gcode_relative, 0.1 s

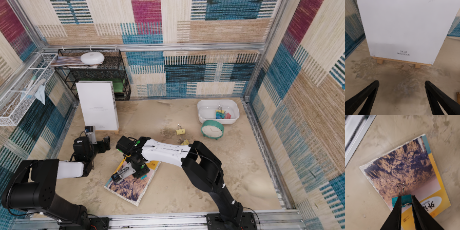R 202 106 72, -6 29 -95, 80 58 13, 19. L 391 314 81, 88 3 -47, 6 -100 4, 89. Camera -120 -75 884, 63 0 -77, -3 -100 -2

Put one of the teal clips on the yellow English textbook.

T1 G91 G1 X-0.7 Y-0.9 Z0.9 A0.0 B0.0 C0.0 S43.4
